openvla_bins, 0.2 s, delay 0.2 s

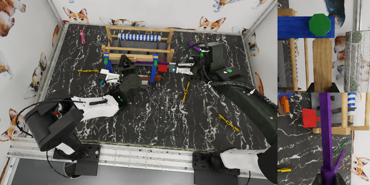R 208 -120 727, -23 -32 92, 5 -95 -32, 17. L -63 -143 705, -23 -88 42, 1 -43 -90, 20. Camera 801, 1 -40 -92

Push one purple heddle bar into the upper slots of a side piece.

124 129 127 128 128 128 0 128 128 128 128 128 128 0
